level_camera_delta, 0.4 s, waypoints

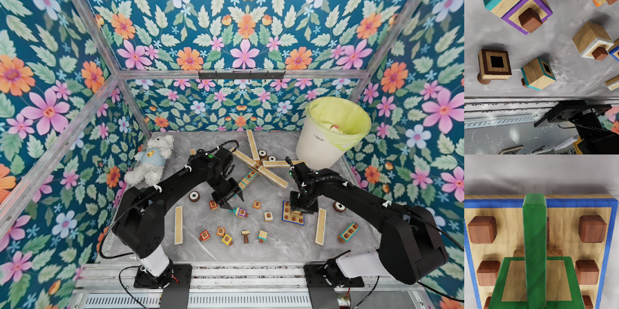R 279 724 274, -1 100 -3, 97 0 -24, 40. L 18 649 270, 53 79 -29, 77 -32 55, 50. Camera 799, 0 78 62, 100 0 0

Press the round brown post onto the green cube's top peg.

R500500501500500500506 L500500500500500500501
